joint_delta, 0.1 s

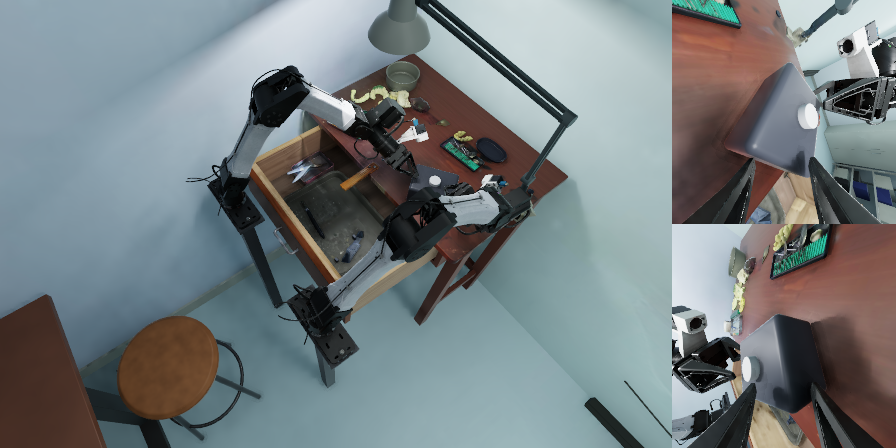R joints -8 133 105 -50 -54 -9, 495 -164 73, 23 79 -57, 23 -61 -76, 58. L joints -18 122 78 -2 42 -23, 460 -35 72, 29 -79 -54, -36 -61 70, 56. Camera -129 -483 1002, 29 41 -87, 81 -58 -1

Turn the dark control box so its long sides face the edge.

R504442410507481485501 L498540575482508515501
